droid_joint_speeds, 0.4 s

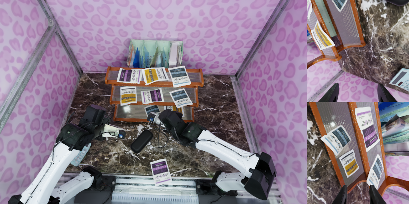R joints 54 79 65 -33 31 -39, 291 -55 221, 75 17 -64, 66 -24 71, 34. L joints -26 55 66 -67 -13 85, 224 241 246, 56 -3 -83, -79 27 -55, 56. Camera -97 1 973, 52 2 -85, 4 -100 -1

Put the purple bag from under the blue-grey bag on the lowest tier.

[-0.20, -0.31, -0.26, 0.03, -0.27, 0.30, 0.62, -0.63, 0.17, -0.09, -0.01, -0.14, -0.17, 0.38]
